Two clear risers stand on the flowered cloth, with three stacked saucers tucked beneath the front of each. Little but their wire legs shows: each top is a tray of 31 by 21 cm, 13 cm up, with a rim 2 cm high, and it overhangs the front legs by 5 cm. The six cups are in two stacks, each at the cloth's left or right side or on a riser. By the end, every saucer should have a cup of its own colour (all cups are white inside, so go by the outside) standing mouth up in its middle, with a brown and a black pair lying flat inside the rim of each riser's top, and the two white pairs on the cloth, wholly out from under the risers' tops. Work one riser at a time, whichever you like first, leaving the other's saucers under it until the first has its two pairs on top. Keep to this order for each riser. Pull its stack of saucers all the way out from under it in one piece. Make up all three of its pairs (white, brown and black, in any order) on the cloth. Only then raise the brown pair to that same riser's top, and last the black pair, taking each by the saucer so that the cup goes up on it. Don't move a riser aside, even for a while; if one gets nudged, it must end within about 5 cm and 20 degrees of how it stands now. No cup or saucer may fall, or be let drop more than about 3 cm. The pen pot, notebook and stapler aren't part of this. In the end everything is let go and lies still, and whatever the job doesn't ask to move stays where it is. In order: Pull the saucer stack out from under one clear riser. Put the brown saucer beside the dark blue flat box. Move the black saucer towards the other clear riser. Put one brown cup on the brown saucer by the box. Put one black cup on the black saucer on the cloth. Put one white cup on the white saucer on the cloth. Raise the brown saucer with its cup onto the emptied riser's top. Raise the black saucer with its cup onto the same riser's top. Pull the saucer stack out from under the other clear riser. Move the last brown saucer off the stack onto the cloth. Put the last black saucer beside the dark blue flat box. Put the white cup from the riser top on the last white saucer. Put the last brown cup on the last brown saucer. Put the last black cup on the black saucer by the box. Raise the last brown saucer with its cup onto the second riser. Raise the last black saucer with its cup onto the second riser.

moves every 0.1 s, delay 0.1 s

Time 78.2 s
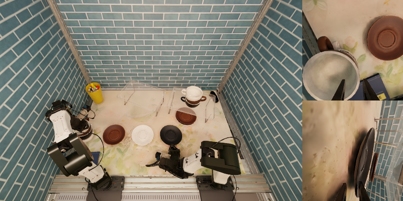C550 R536719339499543590499410543022 L402684354512595530591501460027

R502484482502501499500
R492483486502497499506
R483483489501492499506
R474481491501489501500
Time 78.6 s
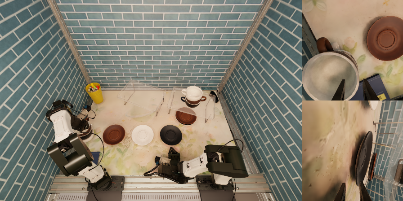C550 R534716332496544590497410544026 L402684354512595530591501459027

R467480491500486501500
R458482487500484501500
R452482485500482501500
R453483485500482501500
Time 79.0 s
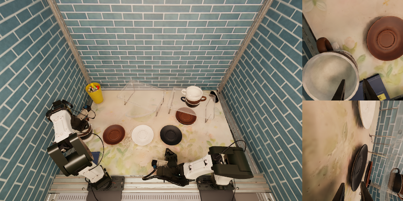C550 R525712329485544589491410543028 L402684354512595530591501459027

R452486486500482501500
R451488487501481500500
R457490490501484500500
R456491488501483500500
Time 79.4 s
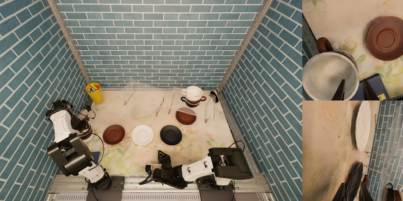C550 R512709324470544585485410541028 L402684354512595530591501459027

R454491486501482500500
R455491485501483501500
R452491484500482501500
R451490483500481502500
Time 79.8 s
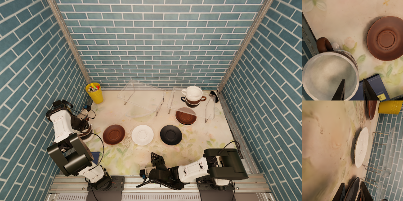C550 R500709320457544579477410538028 L402684354512595530591501459027

R455490485500482502500
R454490484501481502500
R455490484501482502500
R456490484501482503500
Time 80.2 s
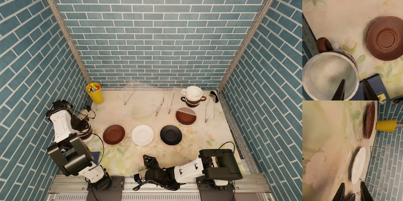C550 R490708316446545572472411535028 L402684354512595530591501459027

R466490488501486503500
R471491489501488503500
R474491491502489503500
R474491491502490503500
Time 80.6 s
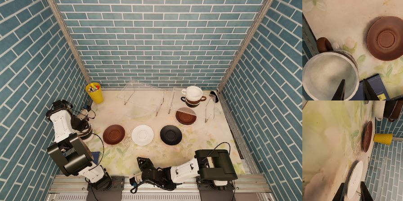C550 R481708313438545565468411531028 L402684354512595530591501459027

R476490492502491503500
R478490493501492504500
R480490494501493504500
R481491495501493504500
